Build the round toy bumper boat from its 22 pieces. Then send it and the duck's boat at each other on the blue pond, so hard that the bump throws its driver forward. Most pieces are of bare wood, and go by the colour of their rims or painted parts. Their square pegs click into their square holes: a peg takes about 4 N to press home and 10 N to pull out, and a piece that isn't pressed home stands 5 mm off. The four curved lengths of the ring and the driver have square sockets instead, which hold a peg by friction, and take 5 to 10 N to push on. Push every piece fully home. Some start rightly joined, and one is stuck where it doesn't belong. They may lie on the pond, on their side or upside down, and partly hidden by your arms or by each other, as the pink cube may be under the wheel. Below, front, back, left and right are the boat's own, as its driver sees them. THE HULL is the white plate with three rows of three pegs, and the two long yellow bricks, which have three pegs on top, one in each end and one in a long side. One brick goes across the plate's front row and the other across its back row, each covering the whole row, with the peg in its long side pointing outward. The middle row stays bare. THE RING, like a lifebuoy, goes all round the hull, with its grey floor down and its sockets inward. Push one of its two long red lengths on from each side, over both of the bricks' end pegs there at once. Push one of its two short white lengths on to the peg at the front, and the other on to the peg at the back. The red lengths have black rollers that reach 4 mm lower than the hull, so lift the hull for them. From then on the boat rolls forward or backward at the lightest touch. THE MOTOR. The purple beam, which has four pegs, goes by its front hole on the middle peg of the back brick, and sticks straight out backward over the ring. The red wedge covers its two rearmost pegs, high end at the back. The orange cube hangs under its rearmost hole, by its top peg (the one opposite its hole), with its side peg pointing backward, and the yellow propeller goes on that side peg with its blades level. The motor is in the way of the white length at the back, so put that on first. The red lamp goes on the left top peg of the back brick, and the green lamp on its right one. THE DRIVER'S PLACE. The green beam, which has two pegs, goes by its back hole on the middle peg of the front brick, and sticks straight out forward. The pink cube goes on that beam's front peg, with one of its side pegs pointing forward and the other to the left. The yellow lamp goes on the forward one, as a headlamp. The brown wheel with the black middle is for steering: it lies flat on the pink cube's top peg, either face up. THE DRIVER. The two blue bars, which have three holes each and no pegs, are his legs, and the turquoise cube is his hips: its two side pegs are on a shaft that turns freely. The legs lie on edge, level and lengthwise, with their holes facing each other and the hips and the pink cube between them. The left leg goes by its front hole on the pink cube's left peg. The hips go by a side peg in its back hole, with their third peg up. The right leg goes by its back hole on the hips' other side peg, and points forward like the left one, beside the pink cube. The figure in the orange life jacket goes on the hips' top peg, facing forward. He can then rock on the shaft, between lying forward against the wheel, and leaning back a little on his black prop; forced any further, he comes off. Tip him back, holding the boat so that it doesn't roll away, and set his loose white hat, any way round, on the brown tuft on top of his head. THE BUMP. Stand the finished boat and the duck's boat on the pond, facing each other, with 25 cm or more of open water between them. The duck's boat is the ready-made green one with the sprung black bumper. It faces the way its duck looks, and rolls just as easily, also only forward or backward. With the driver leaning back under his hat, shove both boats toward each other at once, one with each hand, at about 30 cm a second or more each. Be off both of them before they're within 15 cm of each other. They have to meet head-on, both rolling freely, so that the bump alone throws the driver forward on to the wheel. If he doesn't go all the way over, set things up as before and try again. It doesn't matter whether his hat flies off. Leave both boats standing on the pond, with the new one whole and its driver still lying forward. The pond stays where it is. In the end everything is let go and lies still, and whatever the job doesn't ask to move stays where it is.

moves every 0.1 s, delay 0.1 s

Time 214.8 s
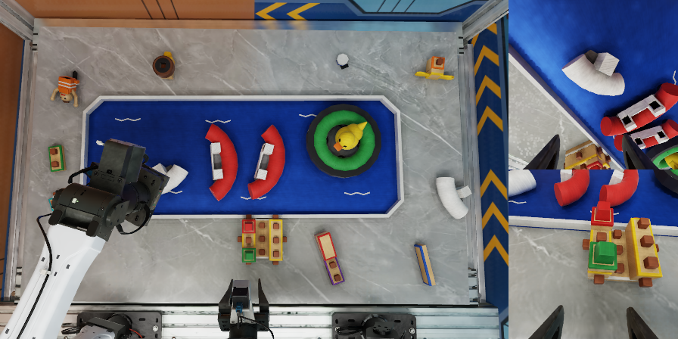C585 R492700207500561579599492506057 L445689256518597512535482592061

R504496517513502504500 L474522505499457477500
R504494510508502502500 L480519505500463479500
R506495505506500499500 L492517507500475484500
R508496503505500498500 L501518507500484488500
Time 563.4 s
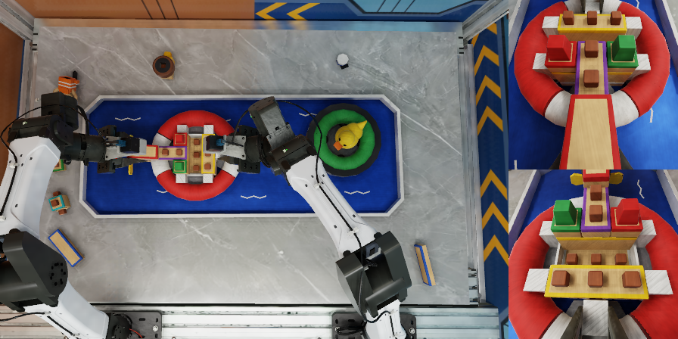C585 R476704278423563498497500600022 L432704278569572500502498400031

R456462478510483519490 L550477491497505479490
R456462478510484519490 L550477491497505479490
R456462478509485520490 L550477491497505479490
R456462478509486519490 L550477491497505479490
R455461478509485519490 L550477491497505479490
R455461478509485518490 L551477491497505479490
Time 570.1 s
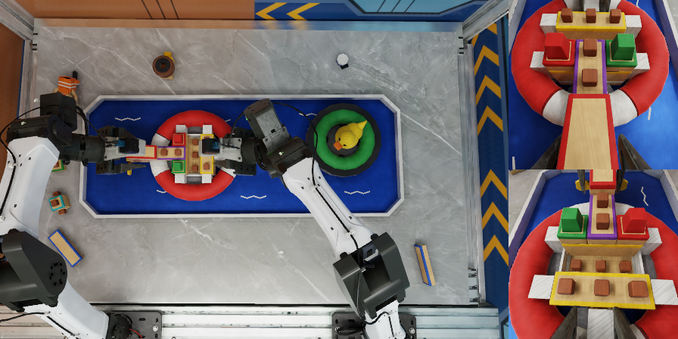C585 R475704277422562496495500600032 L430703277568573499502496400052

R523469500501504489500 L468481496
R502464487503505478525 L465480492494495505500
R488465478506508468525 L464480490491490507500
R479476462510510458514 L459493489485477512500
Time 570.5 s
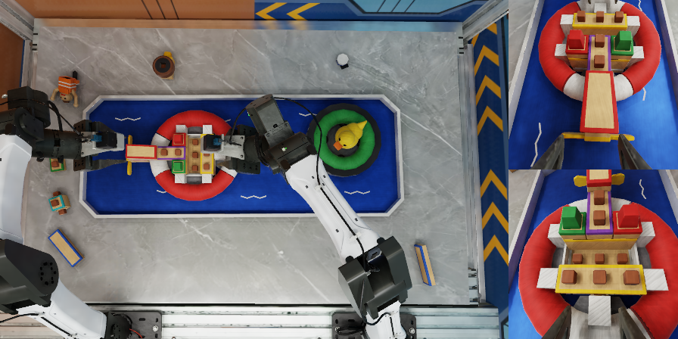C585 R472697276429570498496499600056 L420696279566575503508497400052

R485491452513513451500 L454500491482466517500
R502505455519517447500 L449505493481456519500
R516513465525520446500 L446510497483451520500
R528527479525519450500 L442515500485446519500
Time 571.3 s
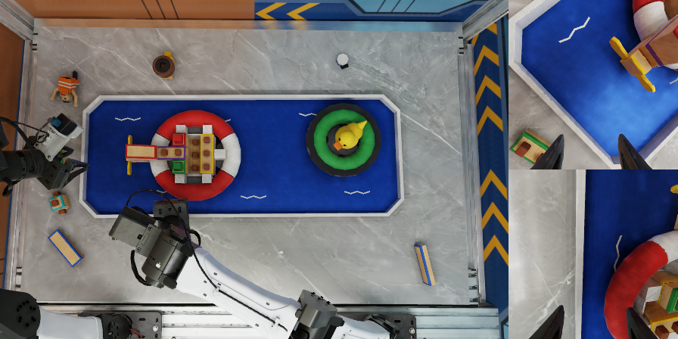C585 R454702244487595527490471595056 L394698272530593521585484449053

R532496529510508489500 L438513503504440514500
R529494524508507491500 L444511504507446512500
R527494522507506492500 L448509505509452511500
R526494519506506492500 L459512509508465509500
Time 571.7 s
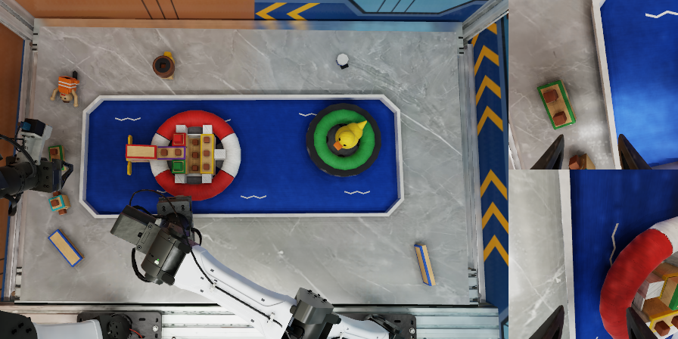C585 R455702246490595531492468594056 L382703270508595529600492498053

R525495518506506492500 L469517511506476507500
R525495519506506492500 L479510513505486506500
R525494519506505492500 L486505512504493505500
R525494518506505492500 L489505509502496504500
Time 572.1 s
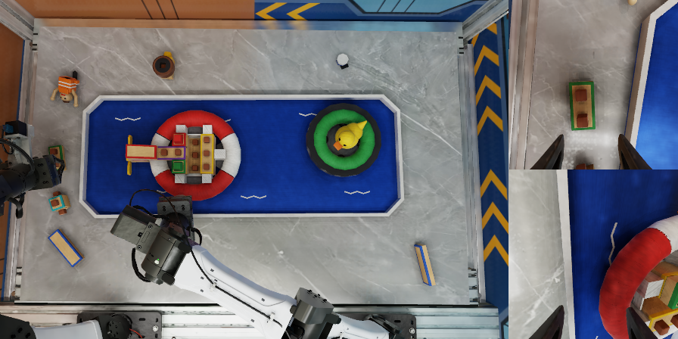C585 R455702246490595531492468594056 L378704271500594534599495515053

R525495518506505492500 L490506506501498504500
R525495518506505492500 L490506505501498504500
R525495518506505492500 L490506505501498504500
R525495518506505492500 L490506505501498504500
R525495518506505492500 L490506505500498504500
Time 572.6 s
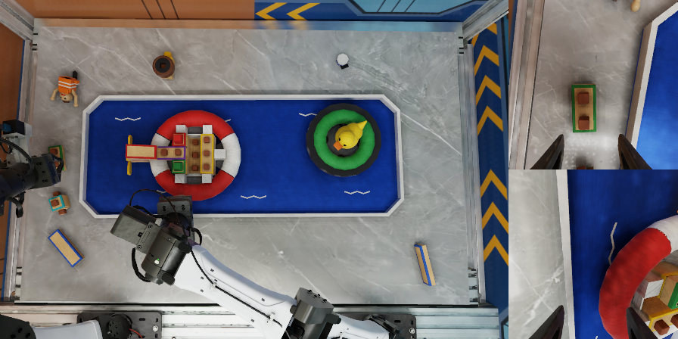C585 R455702247490594531492468594056 L378704272499594535598494517053

R524495516505505493500 L490506504500498504500
R519494512504503494500 L490506504500499504500
R511493506503502496500 L490506504500499504500
R505491503503501498500 L490506504500499504500
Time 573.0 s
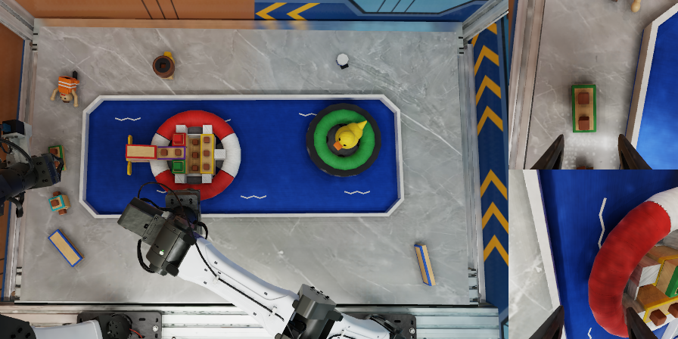C585 R461703251497594534494466594056 L378704272499594535598494517053

R502491502 L490506504500499504500
R501491502 L490506504500499504500
R500490502503500500500 L491506505500499504500
R500491502503500501500 L494506504
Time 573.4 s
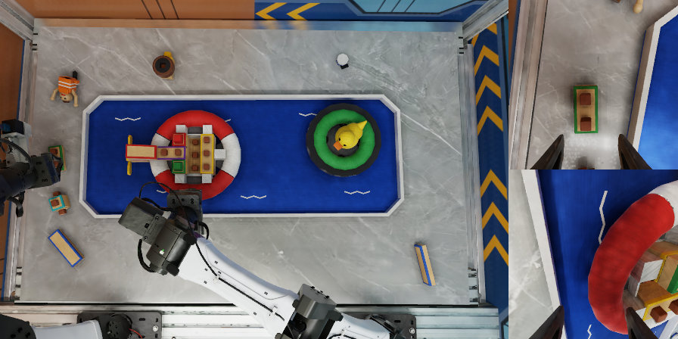C585 R462703250498594534494466594056 L377704272498594535598496517053

R500491502503500501500 L496504503
R500491502 L497502502
R499489503503500501500 L498502502
R499489503503500501500 L498502501
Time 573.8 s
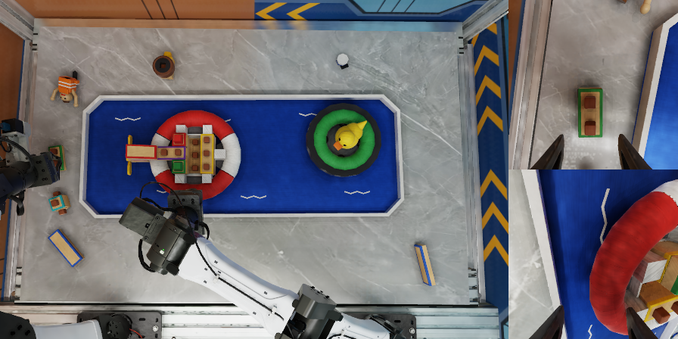C585 R462704250499594533494467594056 L376705273496594535598497518053

R499489503503500501500 L498502501
R498488503503500501500 L498502501
R499489503503500501500 L499502501
R499489503503500501500 L499502501
R499490503503500501500 L499502501
R499490503503500501500 L499502501
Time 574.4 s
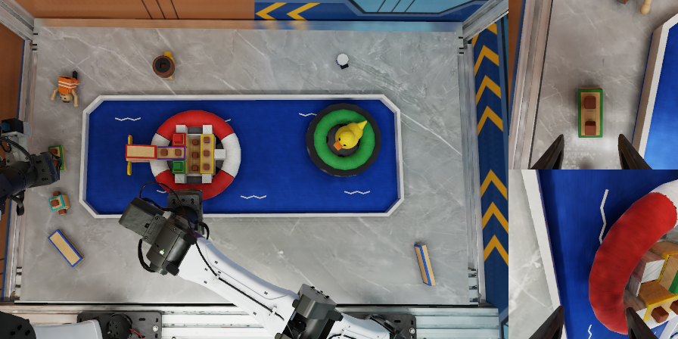C585 R462704250499594533494467594056 L376705273496593535598497518053

R499490503503500501500 L499502501
R499484499503500501500 L497497499
R498477496504500501500 L496492497
R498476500504501502500 L498500498
R498476505505502503500 L500507499499500499500
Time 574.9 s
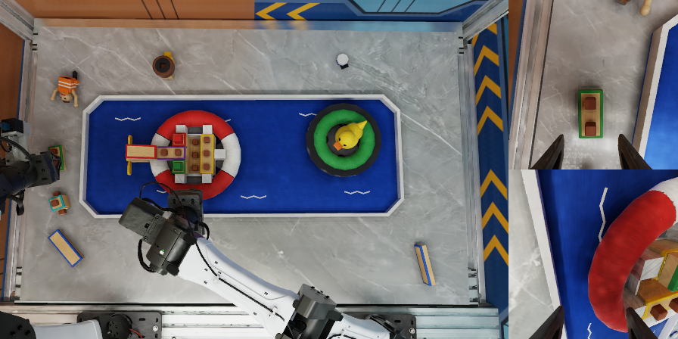C585 R462702250499594534494466594056 L376705273496593535598498518053

R498480505505502503500 L500508499
R501489505504502501500 L500507499
R502495506503501500500 L500503498
R503498507
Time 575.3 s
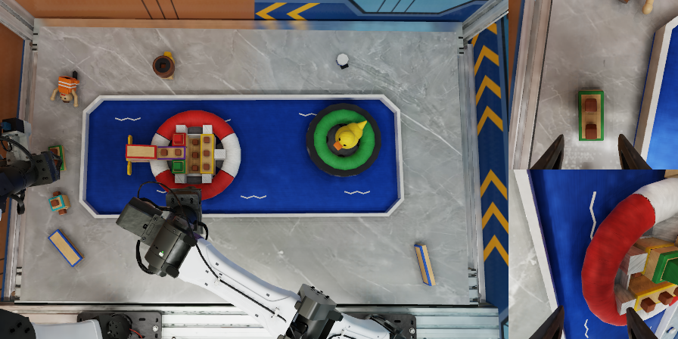C585 R462700251499593536496464593056 L376706273496594535598497518053

R502500506 L500500498
R502502506502500499500 L500499498
R502499507
R500495504 L500499498
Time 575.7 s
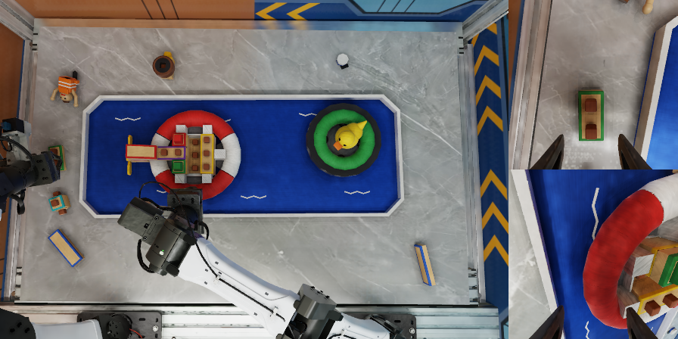C585 R462702252500593536495464593056 L376706273496594535598497518053

R498494501502499501500
R497494500
R497494500
R497494500
R498494501
R498494501
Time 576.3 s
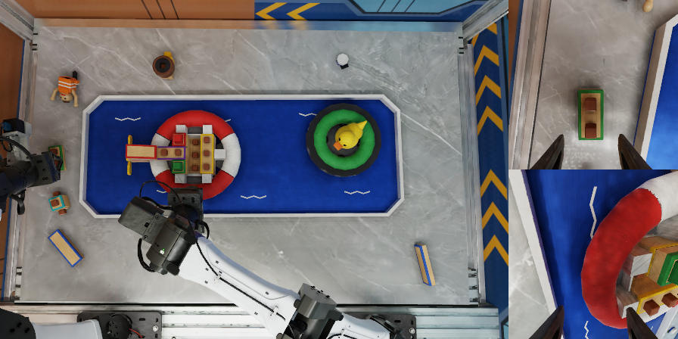C585 R462702252500593536496464593056 L376706273496594535598497518053

R498494501 L499498500
R498494501 L499498501
R498494501 L499498501
R498494501 L499498501
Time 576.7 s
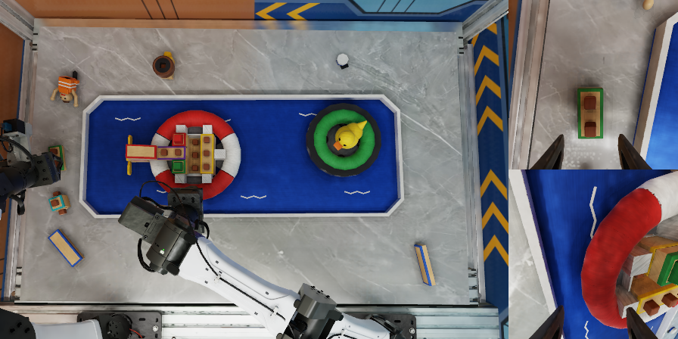C585 R462702252499593536496464593056 L376706273496594534598497518053

R498494501 L499498501
R499494501 L499498501
R499494501 L499498501
R499494501 L499498501
R499494501
R499494502
R499494502
R499494501
R499494501
R499494501
R499494501
R499494501
R499494501
R499494501
R499495501
R499495501
R499495501
R499496501
R499497501
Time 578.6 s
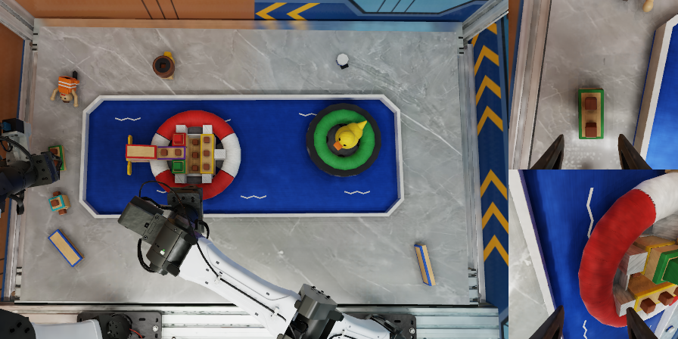C585 R462701252499593537496463593056 L376706273496594534598497518053

R499497501
R499497501 L500500500501500501507
R499497501 L500500500501500501507
R499497500
R499497500
R499497500
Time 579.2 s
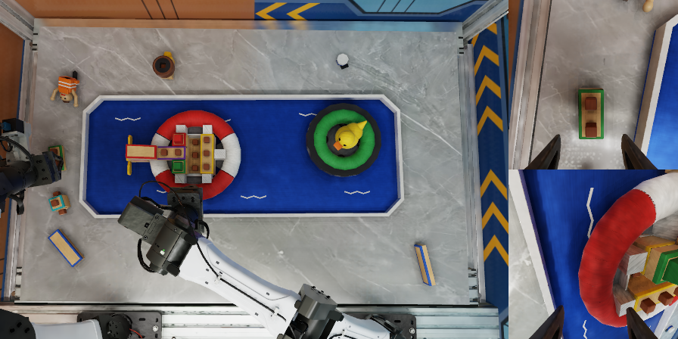C585 R462701252499593537496463593056 L376706273496594535598497518059

R499497501
R500506504499500501500 L502508501
R500515508 L503516503499500500500
R500521508498499500500 L502520506
